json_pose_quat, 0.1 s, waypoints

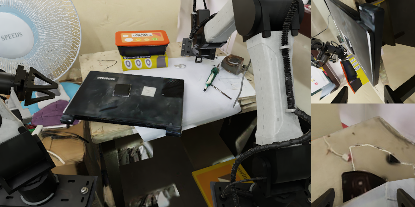R 594 -155 27, 80 -11 -59, -15 -99 -1, 82. L 264 302 58, 31 -85 -42, 17 48 -86, 47. Camera -196 0 439, 74 1 -67, 3 -100 3
{"right": {"position": [0.594, -0.155, 0.027], "rotation": [0.030, 0.889, -0.067, 0.453], "gripper": 0.082}, "left": {"position": [0.264, 0.302, 0.058], "rotation": [0.180, -0.010, 0.842, -0.508], "gripper": 0.047}}

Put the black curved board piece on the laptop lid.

{"right": {"position": [0.592, -0.155, 0.008], "rotation": [0.033, 0.896, -0.067, 0.438], "gripper": 0.074}, "left": {"position": [0.264, 0.302, 0.057], "rotation": [0.180, -0.008, 0.841, -0.510]}}
